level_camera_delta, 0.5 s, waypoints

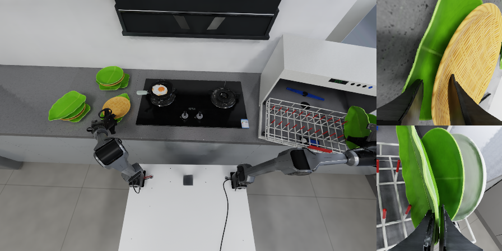R 823 643 287, 66 52 54, 75 -37 -55, 4. L -452 836 511, -7 69 72, -12 -73 68, 27. Camera 865, 1 88 48, 100 -1 0

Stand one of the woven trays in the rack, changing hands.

R512525498497499516496 L498494502501500502473
